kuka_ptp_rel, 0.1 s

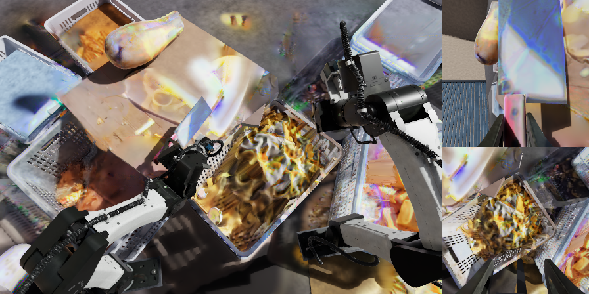R joints 6 73 84 -74 2 4, 280 -285 631, 46 2 -89, 3 -100 -1, 55. L joints -50 94 41 14 -53 42, 341 119 482, 91 17 -38, -31 -32 -90, 24. Camera -11 2 1227, 39 -3 -92, -16 -99 -3

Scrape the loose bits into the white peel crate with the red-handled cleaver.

R: GRIP(54.8)
L: PTP_REL {A1 0.33, A2 -0.11, A3 0.47, A4 -0.93, A5 0.66, A6 -0.74}
L: GRIP(0.0)
